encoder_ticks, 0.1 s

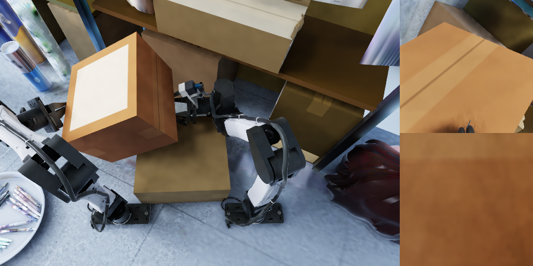R joints 22 94 46 49 -71 -2, 285 59 242, -6 100 1, 100 6 4, 65. L joints 57 87 83 -92 70 -32, 264 344 292, 76 -54 -35, 59 35 73, 0. Camera -171 -35 890, 49 -1 -87, -1 -100 1
2298,3117,2566,2601,1240,2030,65,2692,3043,2996,998,2840,1682,0

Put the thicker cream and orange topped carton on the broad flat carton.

2304,3058,2527,2649,1277,2079,65,2653,2989,2987,963,2930,1671,0
